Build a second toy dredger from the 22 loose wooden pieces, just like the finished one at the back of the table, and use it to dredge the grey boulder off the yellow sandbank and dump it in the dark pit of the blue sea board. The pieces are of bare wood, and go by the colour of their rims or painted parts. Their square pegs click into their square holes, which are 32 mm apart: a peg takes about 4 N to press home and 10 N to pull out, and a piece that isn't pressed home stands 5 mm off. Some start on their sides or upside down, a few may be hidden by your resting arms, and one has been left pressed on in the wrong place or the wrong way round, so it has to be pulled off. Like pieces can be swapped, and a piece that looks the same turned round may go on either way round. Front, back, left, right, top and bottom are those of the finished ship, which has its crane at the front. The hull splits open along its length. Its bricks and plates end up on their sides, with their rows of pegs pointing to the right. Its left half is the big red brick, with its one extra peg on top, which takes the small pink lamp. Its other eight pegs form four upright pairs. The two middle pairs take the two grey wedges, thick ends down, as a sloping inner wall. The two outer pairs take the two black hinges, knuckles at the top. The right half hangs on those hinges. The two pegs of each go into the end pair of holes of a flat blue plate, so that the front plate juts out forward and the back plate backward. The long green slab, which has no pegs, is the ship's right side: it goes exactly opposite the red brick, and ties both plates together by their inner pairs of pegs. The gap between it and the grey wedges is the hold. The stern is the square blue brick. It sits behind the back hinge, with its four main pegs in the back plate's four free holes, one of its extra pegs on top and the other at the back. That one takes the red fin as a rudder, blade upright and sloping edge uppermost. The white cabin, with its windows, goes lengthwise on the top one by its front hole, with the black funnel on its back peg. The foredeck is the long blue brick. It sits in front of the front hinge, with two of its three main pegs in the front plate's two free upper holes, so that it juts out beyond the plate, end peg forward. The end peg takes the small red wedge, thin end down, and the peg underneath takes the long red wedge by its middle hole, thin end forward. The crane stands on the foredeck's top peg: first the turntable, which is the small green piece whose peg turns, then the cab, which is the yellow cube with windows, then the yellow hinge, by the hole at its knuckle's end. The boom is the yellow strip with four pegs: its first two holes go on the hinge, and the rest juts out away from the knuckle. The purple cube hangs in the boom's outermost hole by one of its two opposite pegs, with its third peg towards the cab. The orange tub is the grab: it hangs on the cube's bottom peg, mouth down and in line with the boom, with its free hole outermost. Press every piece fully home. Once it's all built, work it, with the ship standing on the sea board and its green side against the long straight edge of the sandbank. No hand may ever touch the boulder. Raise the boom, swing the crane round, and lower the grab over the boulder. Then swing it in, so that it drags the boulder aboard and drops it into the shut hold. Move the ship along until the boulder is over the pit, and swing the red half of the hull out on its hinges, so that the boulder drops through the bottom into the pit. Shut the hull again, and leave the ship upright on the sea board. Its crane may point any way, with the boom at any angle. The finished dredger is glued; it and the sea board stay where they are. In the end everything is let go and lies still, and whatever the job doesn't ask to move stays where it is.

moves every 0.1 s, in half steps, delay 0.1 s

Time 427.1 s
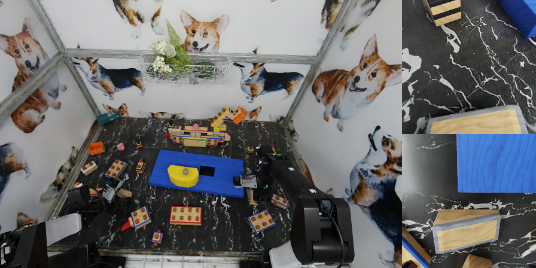C550 R566689328500600500510500600083 L419702330542564565585497448063

R499518503 L498500501504500502523
R499536503 L498498501503500501523
R499538503 L498498504501500502520
R499544498 L497492509
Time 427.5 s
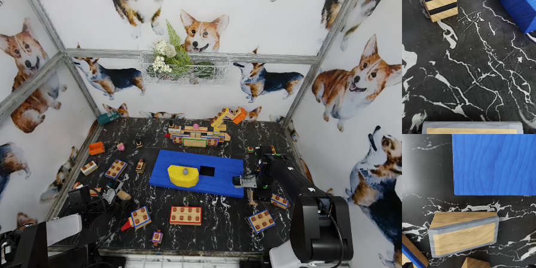C550 R566691329500600500510500600083 L420703329542564564585497448085

R499540498 L497492509
R499538498 L497492509
R501536497 L497492509
R500528500 L497492509
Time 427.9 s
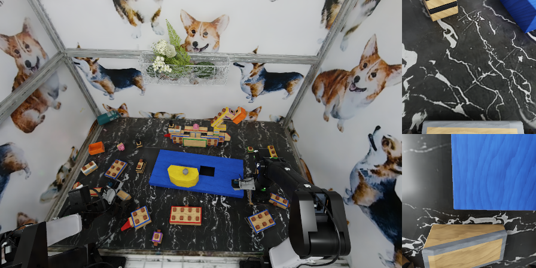C550 R565696329500600500509500600083 L420703329542564564585497448085

R502526499 L497492509
R501526497 L497494507
R501530494 L499496503
R501530494
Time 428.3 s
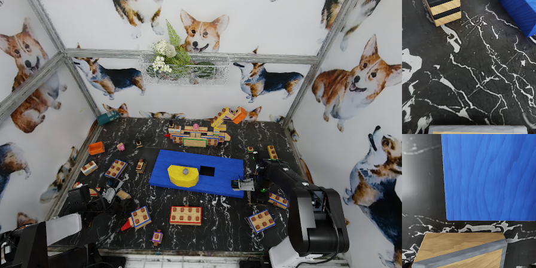C550 R565698329500600501509499600083 L419702330541564565585498447085

R501524494
R501518494
R501512494
R500512493
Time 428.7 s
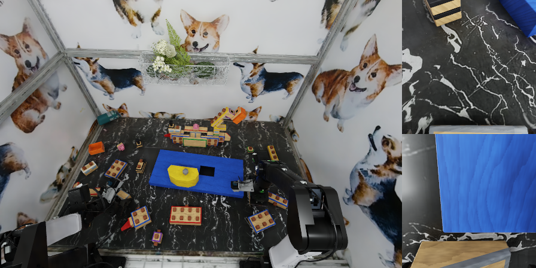C550 R565700330500600501509499600083 L419702330541564565585498448085

R502512492
R502512492
R500508493
R501504497
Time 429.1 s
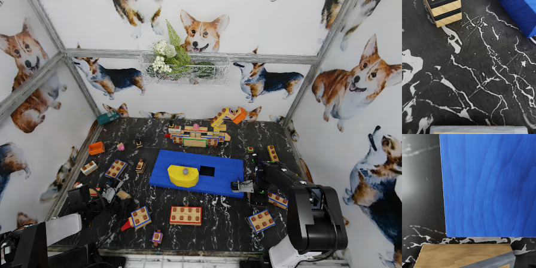C550 R565701329500600500509500600083 L419702331541564565585499447085

hold
hold
hold
R501500497500500500460
